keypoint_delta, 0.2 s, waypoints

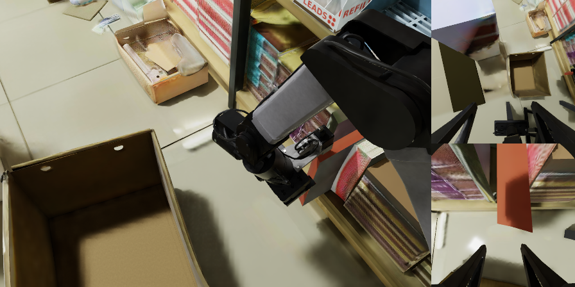R 156 688 396, 46 84 28, 51 0 -86, 60. L -403 267 175, -13 87 48, 97 0 26, 92. Camera 439, 0 82 57, 100 0 0

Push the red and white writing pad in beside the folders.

R509503500515504460473503533 L500500500504500501496500499
